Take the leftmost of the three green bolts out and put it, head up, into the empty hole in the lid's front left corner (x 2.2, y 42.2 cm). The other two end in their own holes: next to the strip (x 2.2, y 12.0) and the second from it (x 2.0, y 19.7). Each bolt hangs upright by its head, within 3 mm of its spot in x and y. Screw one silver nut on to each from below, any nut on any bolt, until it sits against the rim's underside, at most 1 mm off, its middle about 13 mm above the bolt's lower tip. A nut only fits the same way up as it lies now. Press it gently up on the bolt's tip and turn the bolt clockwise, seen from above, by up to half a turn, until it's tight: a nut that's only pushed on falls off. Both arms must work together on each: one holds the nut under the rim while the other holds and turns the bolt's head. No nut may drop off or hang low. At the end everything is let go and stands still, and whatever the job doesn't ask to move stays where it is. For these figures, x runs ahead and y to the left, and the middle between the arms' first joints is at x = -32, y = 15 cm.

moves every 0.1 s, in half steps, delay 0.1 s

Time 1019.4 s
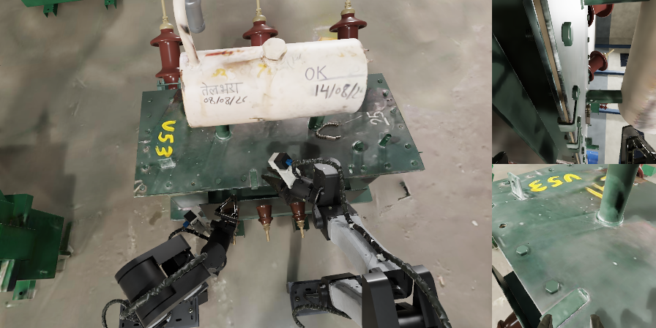C568 R509685321423537553559505581026 L487695303529521593508402520090

R500528432474486504500 L499502487
R500526435476486506500 L499504487
R502526436476486506500 L501504486
R499528439474486507500 L503502489
R493530442474486507500 L503502492
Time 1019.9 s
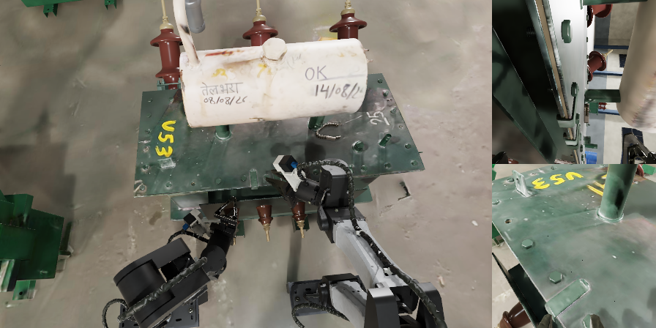C568 R512684318423538552558505581026 L486695302528521594507402520090

R487530444477486507500 L502502493
R485528448477488507500 L500504494
R485526448478488509500 L502504493
R485526448478488509500 L503504494
R485526448478488509500 L503504494
R485528448477488507500 L503504494
R487528450477488507500 L503504494
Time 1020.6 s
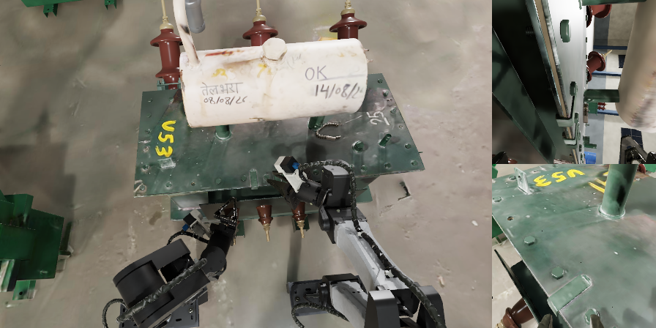C568 R512684317423538551557507582026 L486694301528521594507402520090

R487526455480490508500 L503504494
R489522461481490506500 L503504494
R488520463484490506500 L503504494
R489518464484490506500 L503504494
R489518464484492506500 L503506494
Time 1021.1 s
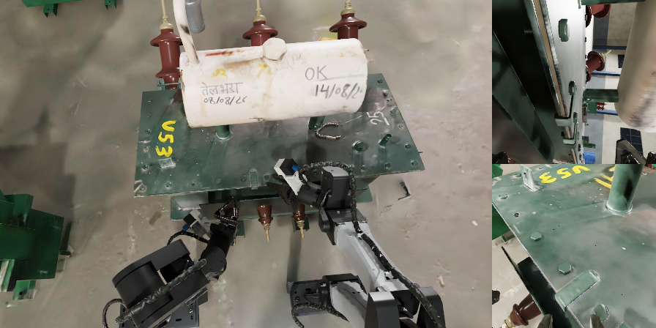C568 R512685316422539549556509582026 L486694301528520594507402519090

R490518466484492506500 L500510497496500504500
R490520466484492506500 L499510499
R490520466484492506500 L499506499
R490520466484492506500 L499504499
R489520467486492505500
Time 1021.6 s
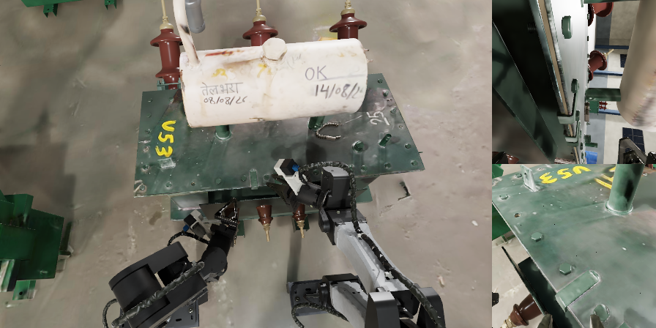C568 R512685316422539549556509582026 L487694301528522593507402521090

R489520467484492506500 L500504500
R490518466484492506500 L500504500
R490518466486492505500
R489518467484492506500
R489518467486492505500
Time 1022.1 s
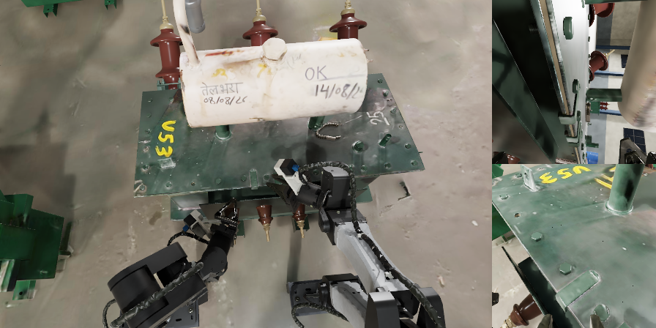C568 R512685316422539549556509582026 L487695301528522593508403521090

R490520466484492506500
R490520466484492506500
R492520467484492506500 L500502500495498488500
R489520467484492506500 L500502500493496477500
R489520467486492505500 L500504500490494468500
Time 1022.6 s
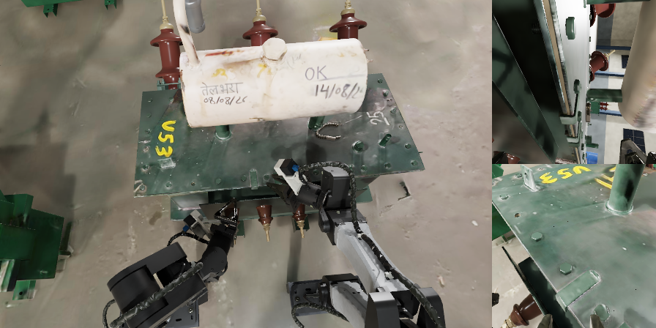C568 R512685315422539549556509582026 L486695301528523593506403522090

R489520467486492505500 L500504500489492464500
R489520467486492505500 L501504499488492460500
R492520467484492506500 L500506500488492460500
R492520467486492505500 L501506499490494471500
R492518467486492505500 L500506500494496481500
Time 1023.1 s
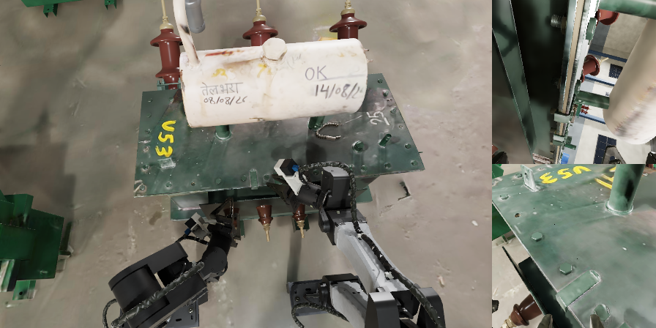C568 R512685315422539549556509582026 L486695301528523593484405528090

R489520467484492506500 L500504500496498490500
R489520467484492506500
R489520467484492506500
R489520467486492505500
R490520468486492505500
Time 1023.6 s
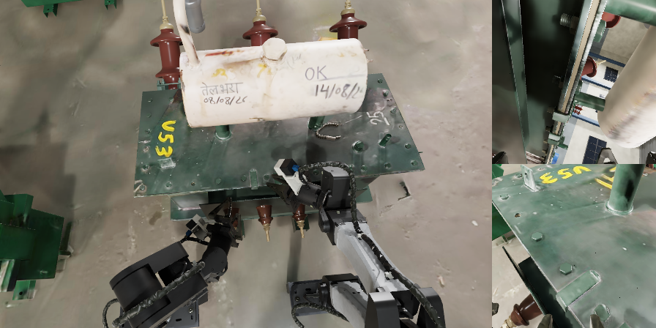C568 R512685315422539549556509582026 L486696301529523593478407530090

R492520467486492505500
R492520467486492505500
R489520467484492506500
R489520467484492506500
R489520467484492506500
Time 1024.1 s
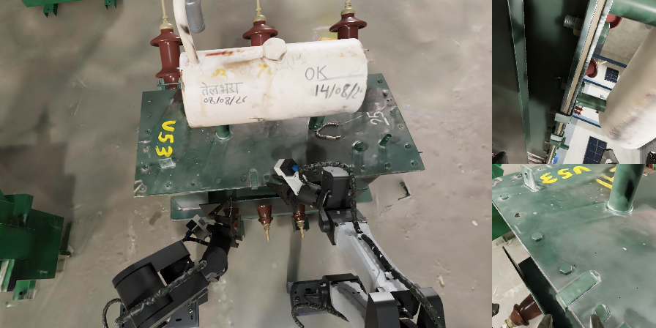C568 R512685315422539549556509582026 L486696301528524593478407530090

R490520468486492505500
R492520467486492505500
R492520467486492505500
R489520467484492506500
R489520467484492506500
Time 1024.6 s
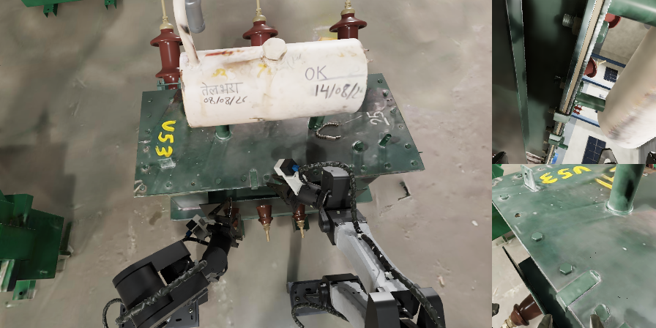C568 R512685315422539549556509582026 L486696301529523593478407530090

R489520467484492506500
R490520468486492505500
R490518468486492505500
R492520467486492505500
R489520467486492505500
